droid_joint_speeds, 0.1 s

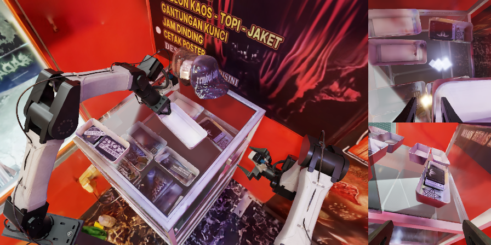R joints -19 166 65 57 -69 -61, 415 -284 72, 55 80 -25, 83 -47 32, 91. L joints -22 136 105 -40 17 9, 471 64 241, 18 -40 -90, -58 -78 23, 33. Camera -22 -103 928, 55 10 -83, 19 -98 0

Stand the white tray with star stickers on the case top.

[0.18, 0.13, 0.25, 0.03, 0.34, 0.76, 0.00, 0.00, -0.01, -0.01, 0.01, 0.00, 0.00, 0.64]
